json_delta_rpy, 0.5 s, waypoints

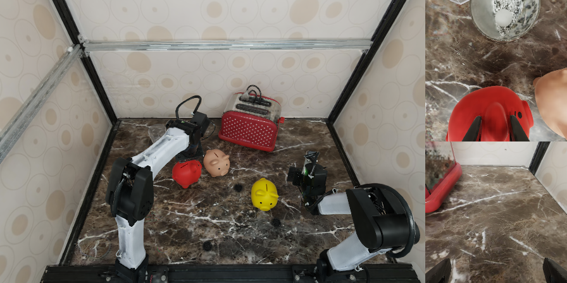R 383 -324 79, 86 -25 -45, -22 -97 10, 92. L 400 157 141, 33 16 -93, 30 -95 -6, 26. Camera -141 60 879, 64 0 -77, -1 -100 0

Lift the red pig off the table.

{"left": {"position": {"x": -36.7, "y": 9.5, "z": 59.3}, "rotation": {"roll": -14.3, "pitch": -23.3, "yaw": -7.7}, "grip": 0.00}}
